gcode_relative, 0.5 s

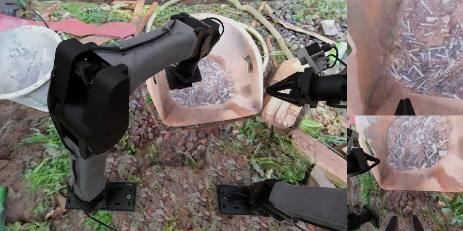R 284 -255 208, 33 65 -69, 0 -73 -69, 17. L 358 -4 104, 12 11 -99, 28 -96 -7, 1. Camera 55 4 598, 36 2 -93, 3 -100 -1

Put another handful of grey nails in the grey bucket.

T1 G91 G1 X0.0 Y-0.3 Z0.3 A0.0 B0.0 C0.0 S17.1
T2 G91 G1 X12.3 Y126.8 Z60.7 A0.6 B-5.6 C6.3 S0.0
